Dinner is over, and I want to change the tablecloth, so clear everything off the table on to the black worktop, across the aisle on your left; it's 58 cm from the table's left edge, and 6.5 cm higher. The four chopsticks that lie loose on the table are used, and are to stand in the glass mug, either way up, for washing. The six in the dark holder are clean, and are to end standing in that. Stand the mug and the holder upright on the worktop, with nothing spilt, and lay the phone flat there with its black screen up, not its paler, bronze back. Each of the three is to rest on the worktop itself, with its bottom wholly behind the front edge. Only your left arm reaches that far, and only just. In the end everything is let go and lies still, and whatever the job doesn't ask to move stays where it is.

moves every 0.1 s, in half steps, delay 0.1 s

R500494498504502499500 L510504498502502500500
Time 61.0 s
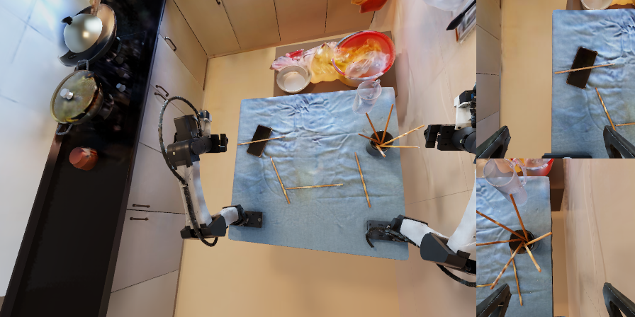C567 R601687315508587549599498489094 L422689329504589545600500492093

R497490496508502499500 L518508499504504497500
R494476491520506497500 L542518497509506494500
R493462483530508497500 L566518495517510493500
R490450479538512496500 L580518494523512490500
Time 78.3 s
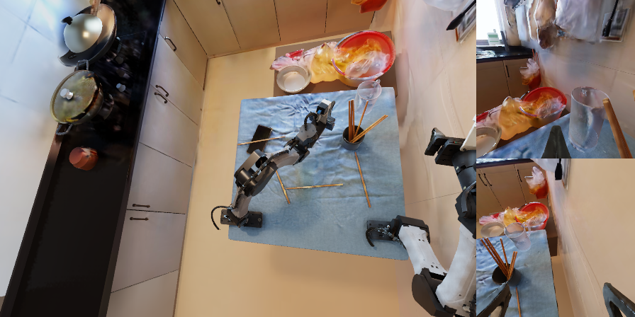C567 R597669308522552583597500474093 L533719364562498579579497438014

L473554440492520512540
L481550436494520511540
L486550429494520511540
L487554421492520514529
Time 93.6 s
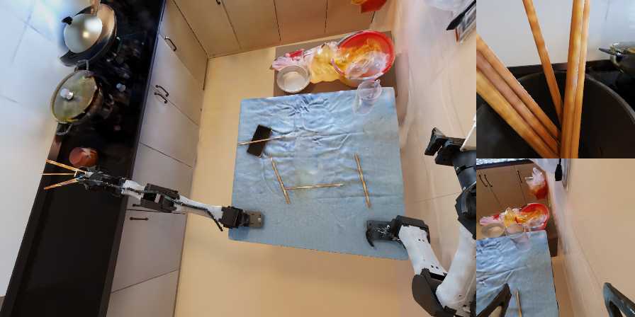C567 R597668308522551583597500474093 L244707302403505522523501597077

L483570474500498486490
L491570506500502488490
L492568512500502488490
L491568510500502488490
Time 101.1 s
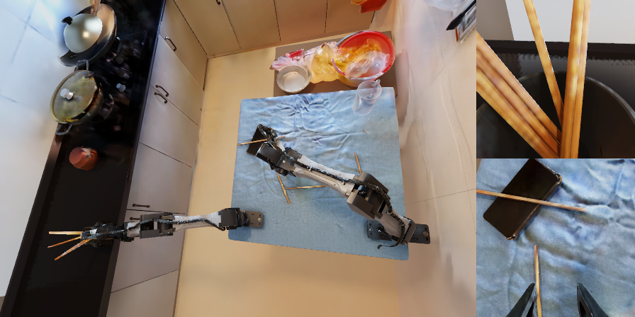C567 R473740325483588544596505528042 L238734237401509490489500599076

R466554494489492484500 L506548489500498490490
R465562496491492485500 L506548489502498489490
R474572492491492485500 L506550487502498489490
R494570489491494485500 L506550487502498489490
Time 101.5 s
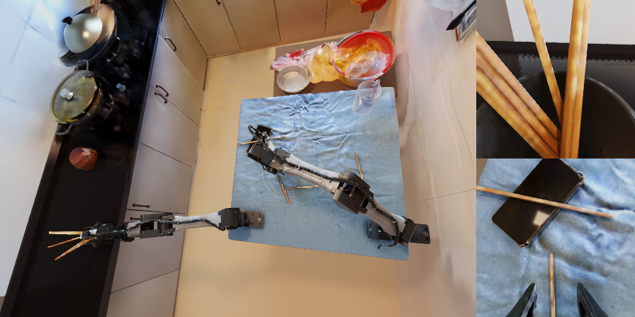C567 R466747326485589542595502530042 L238734237401509490489500599076

R501560492492496489500 L506550487502498489490
R503538493495496493500 L506550487502498489490
R501526496497496494500 L506548487502498489490
R505526495497498494500 L506548489502498487518
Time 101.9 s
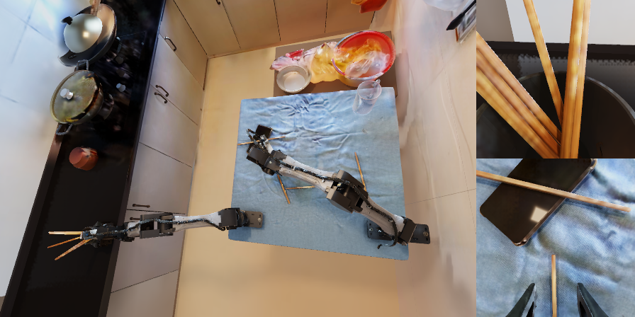C567 R465751325486590541595501531042 L238734237401508490490500599076

R507528495495498493500 L506548489500498488518
R509528492495498493500 L506548489500496488516
R509526492495498493500 L505540491500498488500
R509526494495498493500 L503526495501498492500
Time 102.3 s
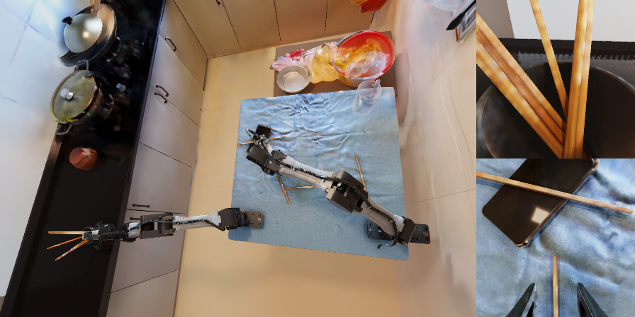C567 R465751325485590541595501531042 L239738236401510489489499599092

R509526492494498491500 L503518495501498492500
R509526492494498491500 L508516497501498492500
R509526492494498491500 L511512496501498492500
R509526494494498491500 L524506498501498494500
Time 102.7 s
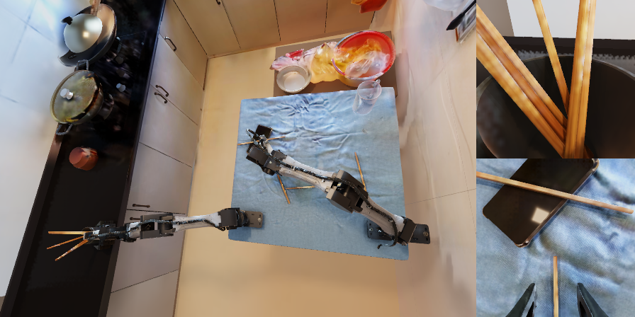C567 R465751325485590541595501532042 L239741236401512489489499599092

R509526492494498491500 L535484500
R509522494497498492500 L547472502
R507514495497498494500 L555464503
R505510495 L560456504
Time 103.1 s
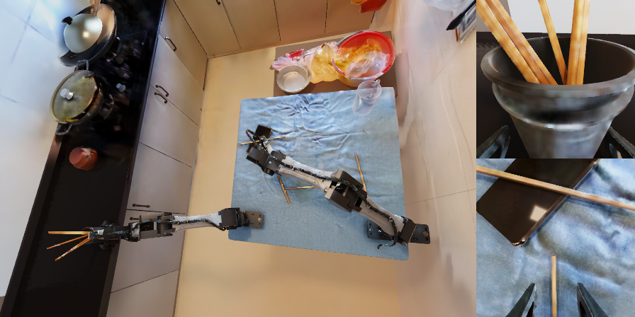C567 R465753325487591540595500532042 L246742237402514489489499599092

R505510495 L563444503
R505510495 L565430503
R506510497 L568416505497498507500
R505510495 L560392504496498511500
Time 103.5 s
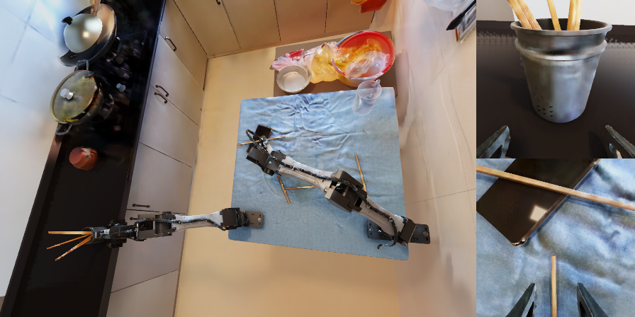C567 R466753325487591540595500532042 L257743238403520490489498599092

R505510495 L549378502494498515500
R506510497 L536380500495498517500
R506510497 L524406500496498513500
R505510495 L520424499495498509500
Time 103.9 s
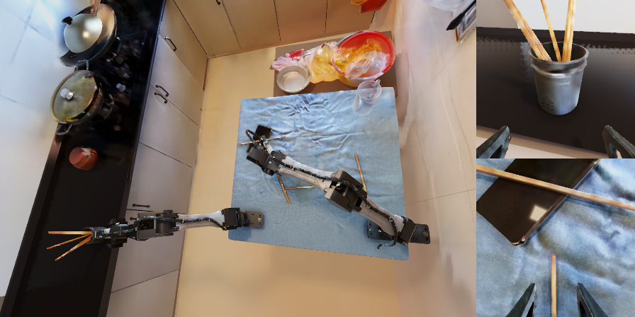C567 R466753325487591540595500532042 L263732239402516489489498599092

R505510495 L518436499497498507500
R505510495 L520436499497498505500
R506510497 L518432499497498507500
R506510497 L518430499497498507500
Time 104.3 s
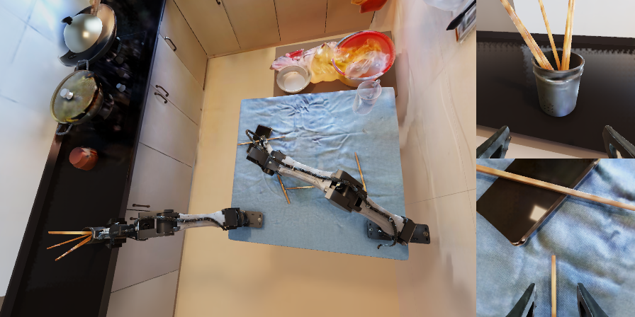C567 R466753325487591540595500532042 L265729239402515489489498599092

R506510497 L518438499
R504510497 L518444499
R504510497 L518446499
R504510497 L516450499
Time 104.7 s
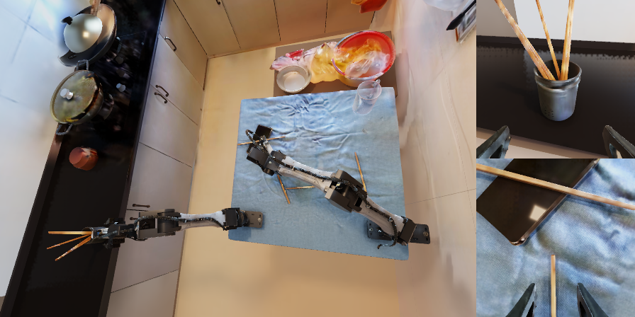C567 R466753325487591540595499532042 L266726239402514489489498599092

R504510497 L514454498
R504510497 L512458498
R504510497 L510464498
R504510497 L510464498
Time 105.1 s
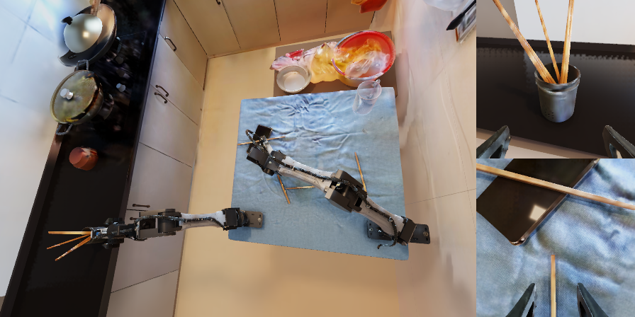C567 R466753325487591540595499532042 L266725240401514489489498599092

R504508497 L512464498
R504506497 L510462498
L510462498
L510462498
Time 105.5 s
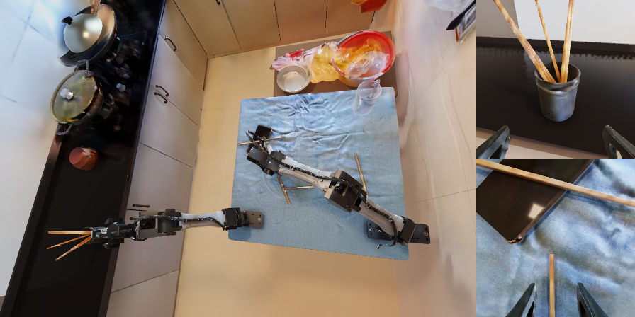C567 R466754325488591539595498532042 L266725240402514489489498599092

L510462498
L510462498
L510464498
L508474497
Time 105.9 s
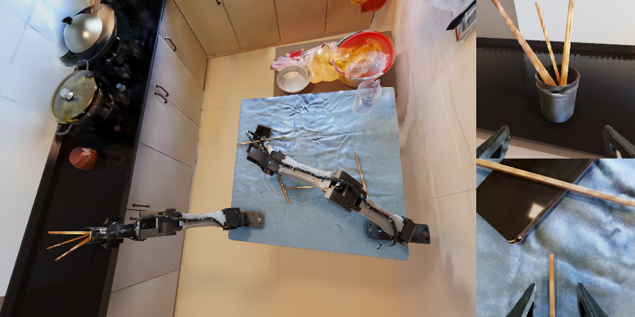C567 R466754325488591539595498532042 L267723240401513489489498599093

L508480497
L508480497
L508480497
L508480497
L508480499
L506480497
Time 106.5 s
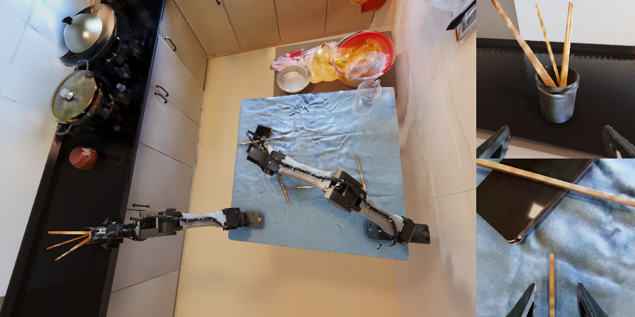C567 R466755325488591539595498532042 L267722240402514489489498599093

L504486497
L502494498
hold
hold
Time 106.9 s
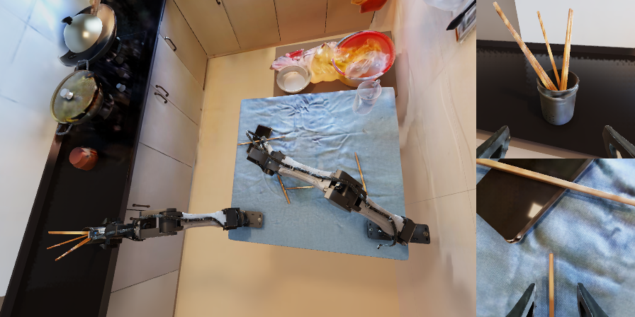C567 R466755324488591539595498533042 L267721239401513489489499599093

hold
L502496498
L502496498
L500496500
L500494500
L500494500
R496502501 L509496507498504498500
R494506501 L520496511497506496500
R492514501 L545500525494516491500
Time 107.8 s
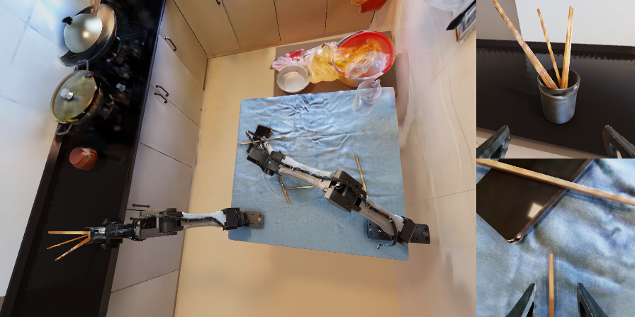C567 R466755324488591539595498533042 L269721239402515489488500599093

R488522502 L561500538490522488500
R488524502 L551498536492522491500
R489530504 L551498540490526491460
R489530504500498502500 L556508545490528490460
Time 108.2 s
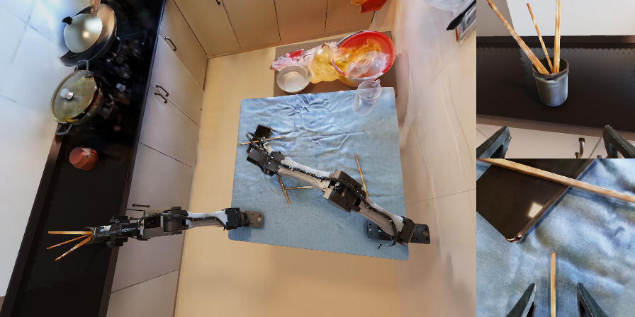C567 R466756324489592539594498533042 L278720244402519496497504600076

R489530506 L574520552489532484467
R493534505 L578516554487534484488
R493534505 L577510556485536484494
R495536505 L577512556485536486500
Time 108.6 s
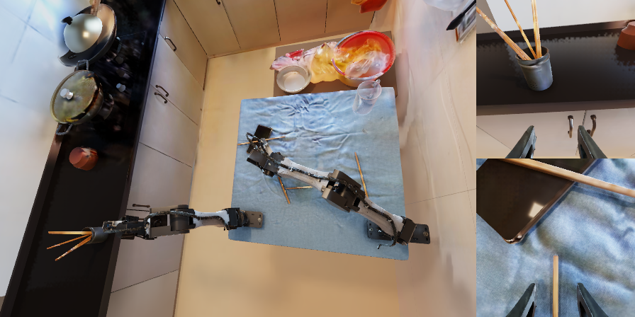C567 R465759324488591539594498534042 L290722250404527508511509599043

R495538505 L579518558485538484500
R497540505 L581524557485538482500
R495540505 L579526560485538482500
R495534505 L581526559485538482500
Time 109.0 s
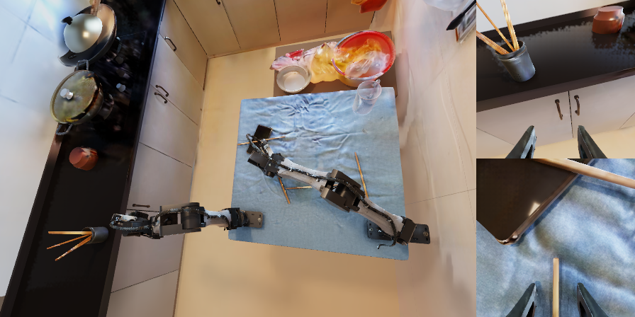C567 R465762324487591539594499534042 L303722257408534520527516595043

R495528505 L583528561485538482500
R496524503 L582530563487540482500
R498524502 L584530563485540482500
R500524502 L586532564485540482500
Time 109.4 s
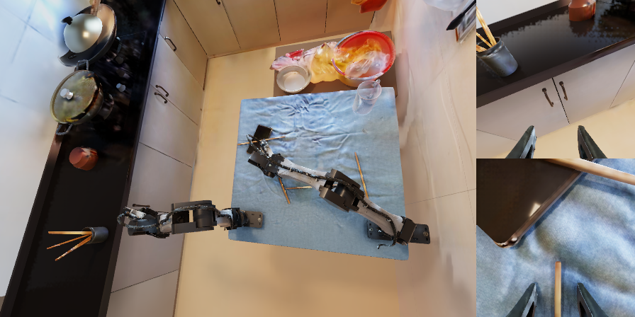C567 R464763324486591539594499534042 L315723263414542530541521589043

R500524502 L586532566485540482500
R502524502 L588532566485540482500
R502524502 L588532564485542482500
R502524500 L587534560487540482500
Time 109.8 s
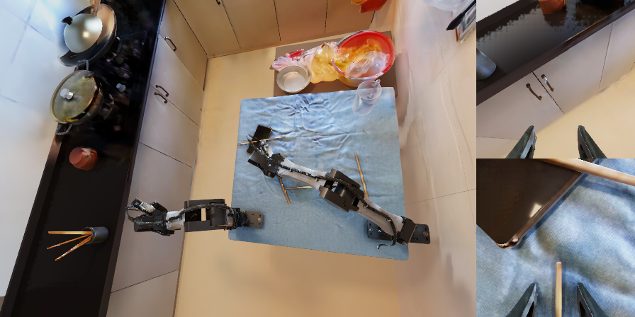C567 R464763324486591539594500534042 L328725271422549539556527578043

R502524500 L589536560487540482500
R502524500 L594536561487540482500
R502524502 L591534559487540482500
R502524500499502496460 L593532559485540482500
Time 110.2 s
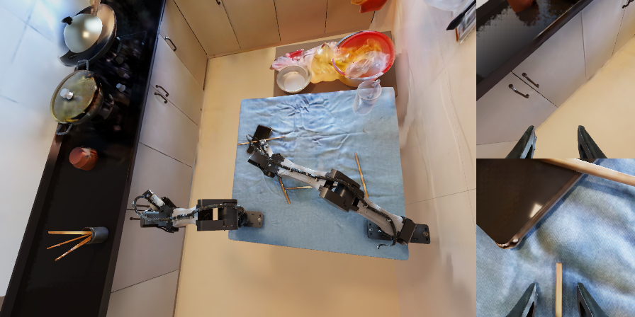C567 R464763324486591539594500534042 L340726278432556547570530565043

R502524500499502496460 L595534557485540482500
R504524499499502496481 L595536555485538482500
R506522501 L594536553485538482500
R506522501 L594534551485538482500
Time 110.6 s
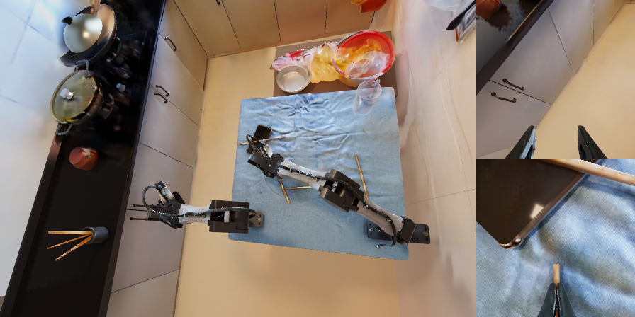C567 R464763324486591540594500534004 L352728286443562554581533548043

R506522501 L591534545485536482500
R506522501 L593534543483534485500
R506522501 L593534543481534485500
R506522501 L588534540481532485500
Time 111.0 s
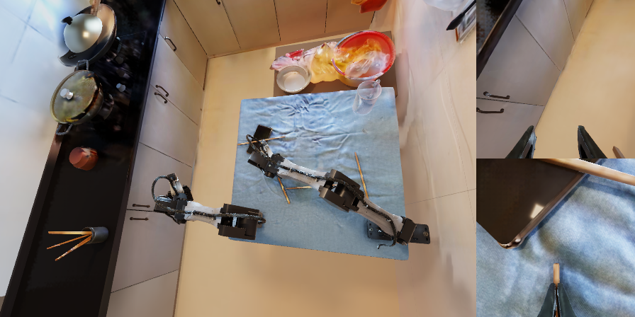C567 R464763324486591540594500534004 L365730294455568558589534529043

R506520501 L587534536479532485500
R506520501 L589536533479530485500
R506518501 L582532531479528485500
R506508501 L582530529480528487500
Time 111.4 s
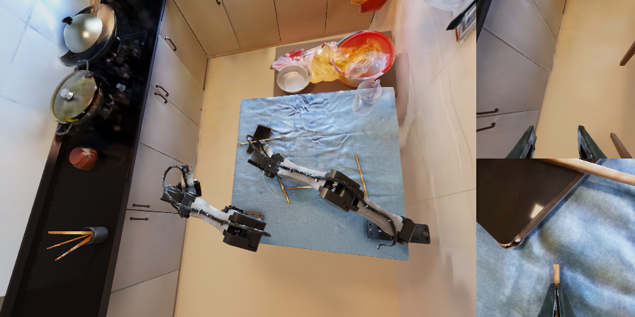C567 R464763324486591540594500534004 L378732301467573559593535509043

R506498501 L582530529478528488500
R506496501 L567526523482522489500
R509470503 L569524523482520489500
R511444506 L569524525480520489500
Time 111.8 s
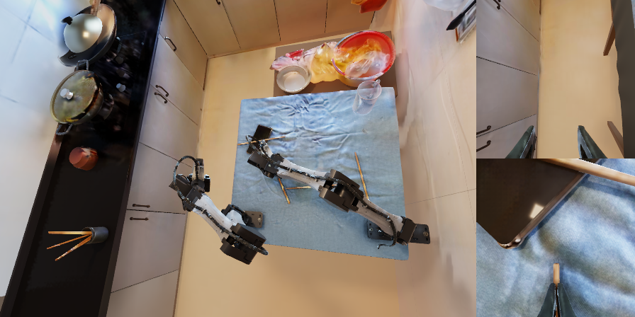C567 R464763324487591539594499534004 L388734306477579557594534491043

R509442507 L558520520484516491500
R515420516509502505496 L559518522482516491500
R528406524513502506496 L559518524481516493500
R527406526514502508496 L553514523485516493500
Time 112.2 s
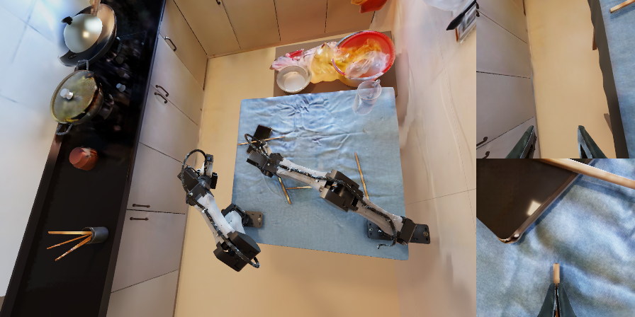C567 R467762323491592538594495534004 L399736310485583554591532475043

R533380537522504512496 L551510526485516494500
R541362550529504517496 L549506528485516496500
R543370551529504517496 L552504530485516496500
R544368557534504519496 L554502531485518496500
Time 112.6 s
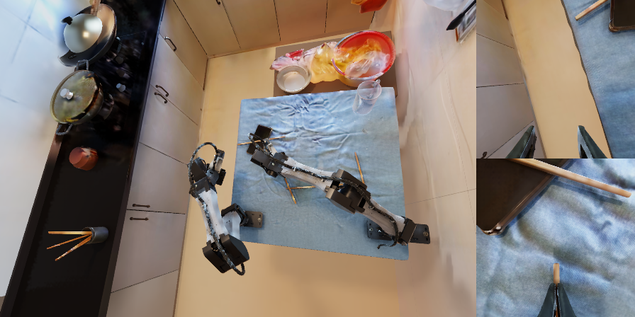C567 R474755325492590542594493533004 L409739315494587549587529459043

R543370562536504520496 L554504531485516496500
R549372559538504518496 L558506533483518497500
R551366562538504520496 L563508534483520497500
R552360564540504522496 L561506534484520499500
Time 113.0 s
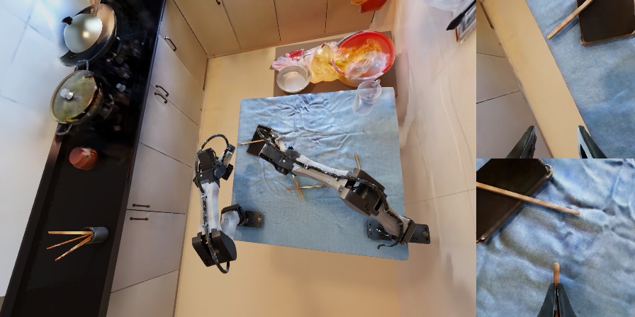C567 R482746330490585551595492532004 L418740320499590543580526447043

R554360564542504521496 L563506536484522499500
R537376552536504520496 L547504526488514500500
R539378550536504518496 L547506526486516500500
R543378551536504518496 L551508528486518500500
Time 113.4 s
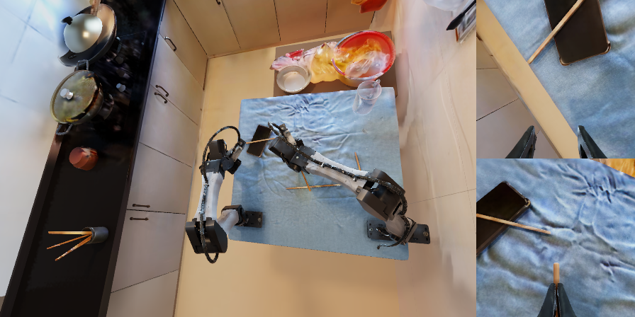C567 R489737336488578561595492529004 L426741324503592538573524436043

R557374551538504518496 L563510534484522501500
R549378548536504518496 L551510526486518498500
R547372549538504518496 L551510524484518501500
R547372549540502518496 L553508525484520501500
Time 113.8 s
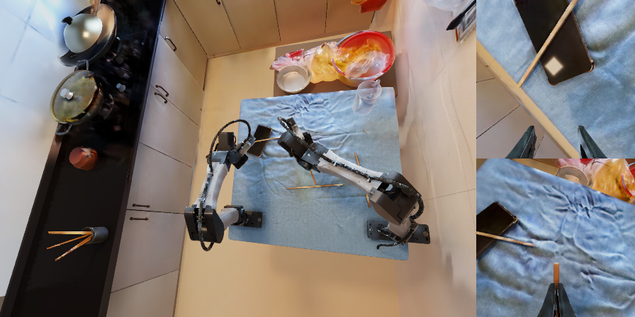C567 R498729342487572569596491527004 L434742329506594533565521427043

R559370549540504518496 L564510530482524501500
R550380542535504516496 L552512520484520501500
R552372544538504518496 L550514518482520501500
R552372542540504518496 L554516517482524503500
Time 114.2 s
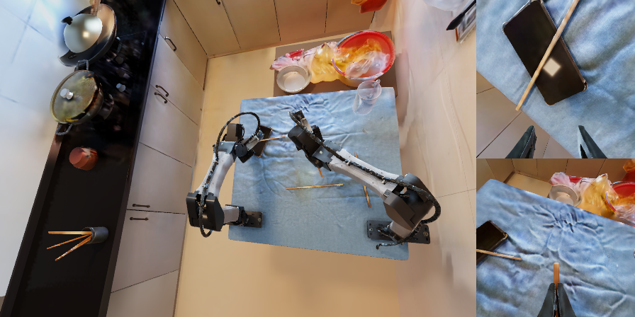C567 R505721347487564576596491525004 L442742334508596527556518419043

R562370542540504518496 L565516523480528503500
R551378538538504518496 L553516515482524501500
R553372538538502518496 L551516512482522501500
R553372536540500518496 L553518511480524503500
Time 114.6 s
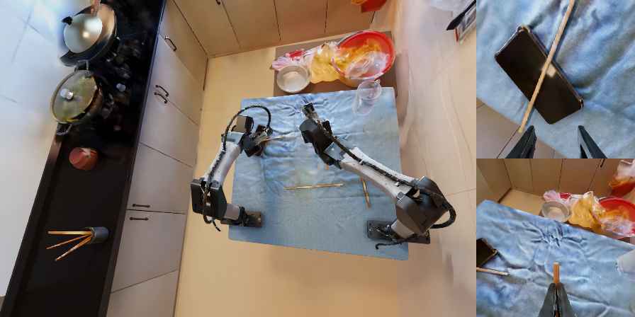C567 R513714352487556582597490522004 L450743339509597522545516412043

R561366538542500517496 L564520517478528504500
R550376530538500518496 L554520509480522501500
R547372528538498518496 L547520504480522501500
R547370528540498518496 L549520502478522502500
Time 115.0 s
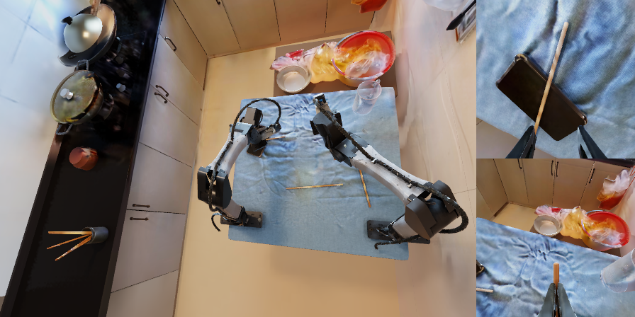C567 R522706358488547588598490518004 L458744344510598517534513407043

R556366531542498517496 L559520510478526502500
R551374524537498516496 L551522503480522501500
R550370522539498516496 L546524496478522502500
R550366520542496517496 L544524495476520504500
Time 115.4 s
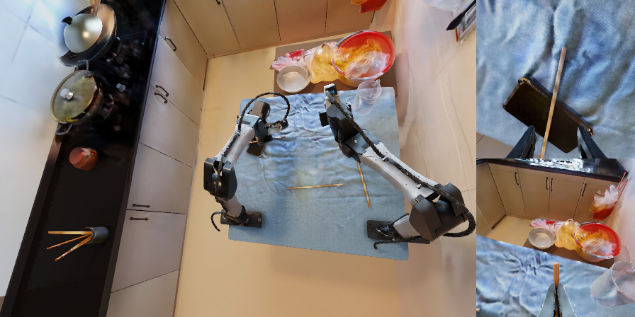C567 R530699363489538592598491516004 L464744348510599513524511404043

R559360522545496517496 L549526504476522504500
R551372516541498515496 L542528497478518504500
R551366514541498515496 L534534488478516504500
R551362514543496513496 L528538483478514504500
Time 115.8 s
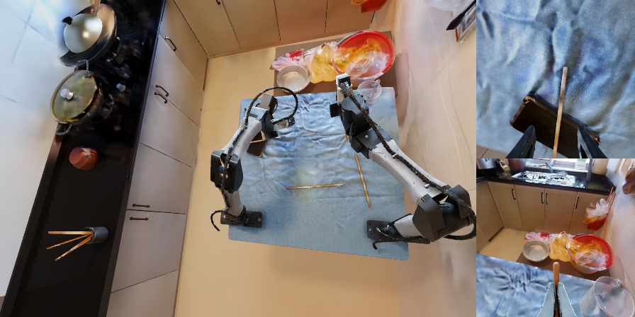C567 R538692369490529595599492513004 L470746352509599509516508402043

R560354516547496514496 L531542489480514501500
R550364510543496513496 L526538487482512501500
R530372499539496512496 L520534484482508501500
R530364499540494511496 L515532483484506501500
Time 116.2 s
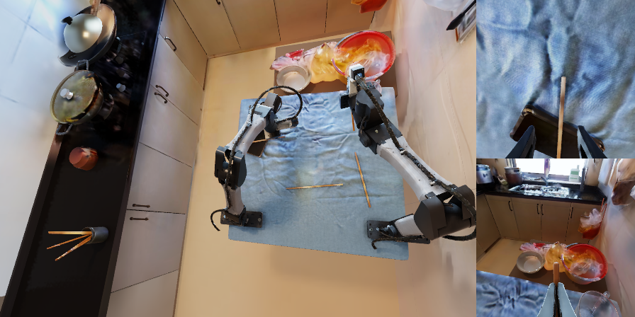C567 R546687373491521597599494511004 L473749353508600506511505401043

R541352505545496513496 L516536485486506500500
R539356503542496511496 L515534483486504500500
R550350508546498510496 L515540483486504498500
R533368502540496509496 L515538483486504498500
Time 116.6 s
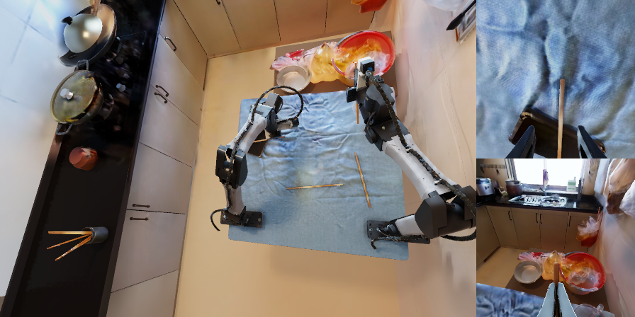C567 R551680376491513599599495510004 L473750353507600505509504401043

R542364507542496509496 L513536484486504500500
R553362513544498509496 L511536482486504500500
R562358520546500508496 L511534482486502500500
R548374510542498507496 L511532482486502500500
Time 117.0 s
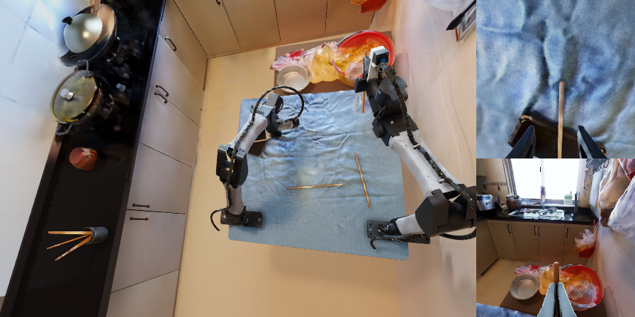C567 R559671381492502600600497508004 L473750353508600505509504400043

R545378513542496507496 L511532482486502500500
R545380515544496507496 L511532482486502500500
R539388512541496505496 L511532482486502500500
R535410512538498506496 L511532482486502500500
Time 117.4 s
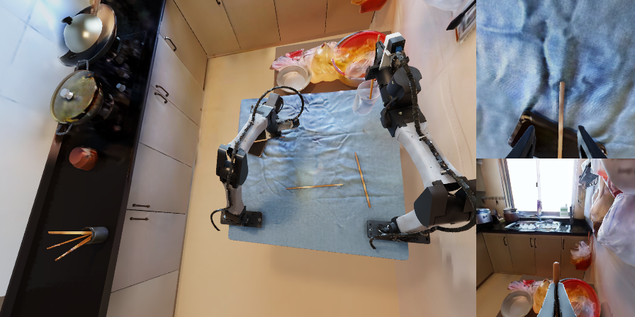C567 R566665387494492599600498506004 L473750353508600505509504400043

R520428513534496506496 L509532482486502500500
R513428506531494505496 L509526484488502500500
R509436503527494505496 L507510491493500497500
R509434494527496504496 L505500493
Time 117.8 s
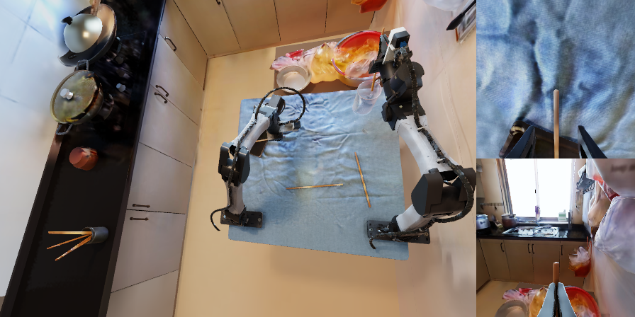C567 R568668392493489599600499507004 L474755352507600501508500400043

R507432493527496504496 L503498495
R505434493525496504496 L503500495
R507436493523498504496 L503498495
R507436493523498504496 L501500496
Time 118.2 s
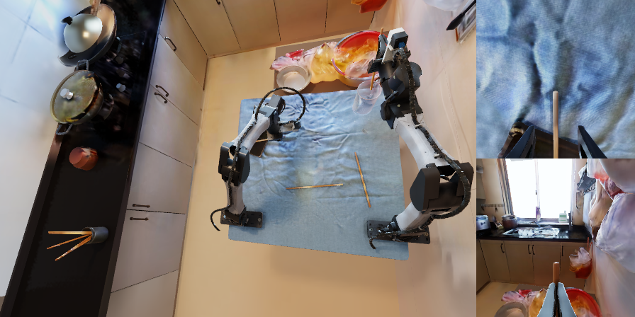C567 R567670394493488599600499507004 L475754352508600500508500400043

R507434493523498504496 L501500496
R507434493523498504496 L501498496
R507430491523498504496 L501498496
R508426486523498504496 L501500496
